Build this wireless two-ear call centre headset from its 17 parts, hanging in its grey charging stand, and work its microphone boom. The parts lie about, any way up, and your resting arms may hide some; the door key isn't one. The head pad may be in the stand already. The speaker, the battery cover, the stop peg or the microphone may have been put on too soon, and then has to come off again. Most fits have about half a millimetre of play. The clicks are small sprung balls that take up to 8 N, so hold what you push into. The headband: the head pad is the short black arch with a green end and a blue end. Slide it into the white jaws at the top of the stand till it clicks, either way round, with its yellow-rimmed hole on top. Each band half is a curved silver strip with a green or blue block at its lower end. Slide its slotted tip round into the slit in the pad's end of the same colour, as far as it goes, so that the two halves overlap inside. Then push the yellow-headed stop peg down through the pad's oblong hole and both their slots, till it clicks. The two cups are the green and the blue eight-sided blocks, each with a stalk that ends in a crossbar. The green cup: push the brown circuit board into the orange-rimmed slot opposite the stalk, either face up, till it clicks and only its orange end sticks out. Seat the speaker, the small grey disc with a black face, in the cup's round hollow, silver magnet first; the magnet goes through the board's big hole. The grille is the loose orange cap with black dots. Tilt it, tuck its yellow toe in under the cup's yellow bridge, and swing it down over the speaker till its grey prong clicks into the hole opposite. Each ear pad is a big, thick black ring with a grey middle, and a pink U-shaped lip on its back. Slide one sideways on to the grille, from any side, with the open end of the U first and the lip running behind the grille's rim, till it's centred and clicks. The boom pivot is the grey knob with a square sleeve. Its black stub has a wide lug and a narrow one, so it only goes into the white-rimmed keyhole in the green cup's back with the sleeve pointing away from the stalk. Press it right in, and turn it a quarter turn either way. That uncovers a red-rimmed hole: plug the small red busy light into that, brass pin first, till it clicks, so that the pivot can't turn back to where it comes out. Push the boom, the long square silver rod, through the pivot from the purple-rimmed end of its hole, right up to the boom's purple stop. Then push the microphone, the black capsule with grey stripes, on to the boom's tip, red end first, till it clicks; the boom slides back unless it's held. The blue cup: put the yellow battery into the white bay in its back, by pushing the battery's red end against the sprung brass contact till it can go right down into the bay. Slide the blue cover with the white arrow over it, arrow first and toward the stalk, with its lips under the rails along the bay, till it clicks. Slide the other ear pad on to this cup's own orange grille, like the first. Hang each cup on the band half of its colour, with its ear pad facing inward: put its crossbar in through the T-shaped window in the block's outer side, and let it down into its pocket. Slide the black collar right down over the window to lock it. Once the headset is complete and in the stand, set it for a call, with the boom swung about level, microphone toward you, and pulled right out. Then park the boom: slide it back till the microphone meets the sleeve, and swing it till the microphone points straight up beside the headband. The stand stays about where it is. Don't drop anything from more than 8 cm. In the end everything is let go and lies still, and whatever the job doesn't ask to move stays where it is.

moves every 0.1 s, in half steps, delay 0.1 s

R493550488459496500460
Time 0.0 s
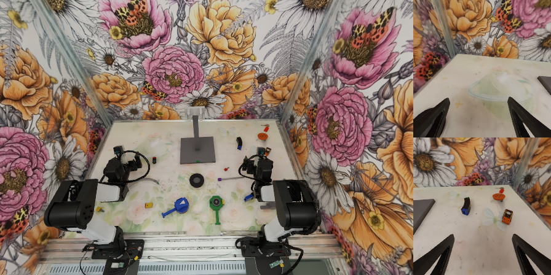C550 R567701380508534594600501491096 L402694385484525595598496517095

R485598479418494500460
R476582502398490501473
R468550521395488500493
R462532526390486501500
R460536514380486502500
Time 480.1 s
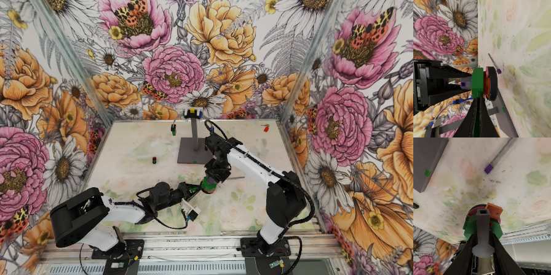C550 R508688342473596495574518435030 L495693336585524546475597494007

R500498500514454501490 L500502500498500501493
R500498500515450503490 L500504500
R500498500515446503490 L500508500
R500498500515446503490 L499510498497500503493
R500498500517446502490 L497512500497500505493
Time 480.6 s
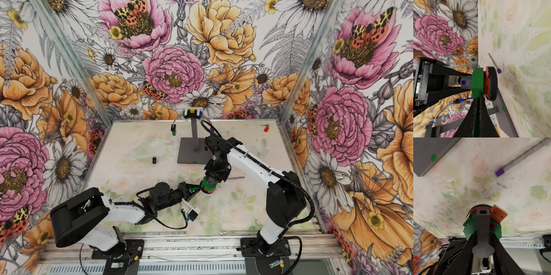C550 R508688343473596496588523458030 L494693336585524547476597494007

R500498500517444502490 L497512500
R500498500517442502490 L497510500
R502498499518442503490 L499510498
R502498499518440503490 L500510500497502503493
R502498499518440503490 L500510500
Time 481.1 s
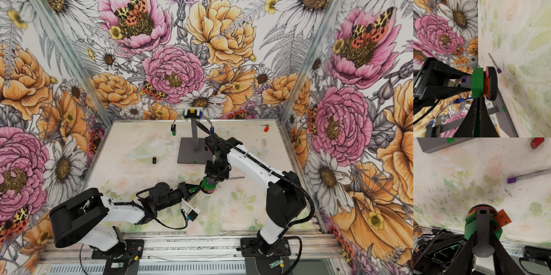C550 R509688343472596496595528489030 L494693336585524547475597494007

R502498499520440502490 L500508500
R502500499518440501490 L503508497
R502500499518440501490 L503506497
R502498499518440503490 L503506497
R502500499518442503490 L503506497
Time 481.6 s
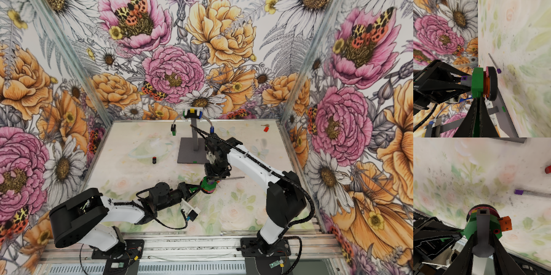C550 R509689344471596496593529524030 L494693336585524547475597494007

R503500500514456501490 L503506497
R503500500510472500490 L503506497
R503500500507484499490 L503504497
R503500500504490499490 L502504499
R501500502504494499490 L502504499
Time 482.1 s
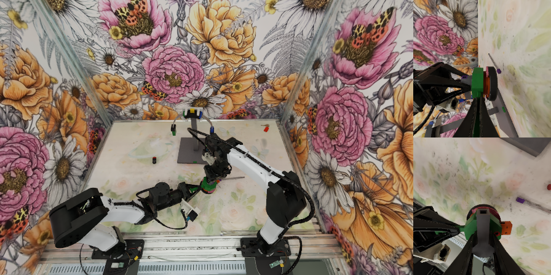C550 R510689344471596495587528541030 L494693336585524546475597494007

L502504499
L502504499
L502504499
L502504499
L502504499
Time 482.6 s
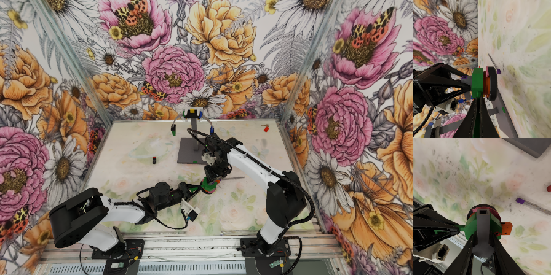C550 R510689344471596495586528543030 L495693336585525546475597494007

L502504499
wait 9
R493490501501500504490 L486536501490494510493
R484482500500498510490 L473568501482490519493
R486484499500498510518 L474562500484490518493
R487484500501498507518 L477558500485492517493
R490486500501498507516 L480550501487492516493
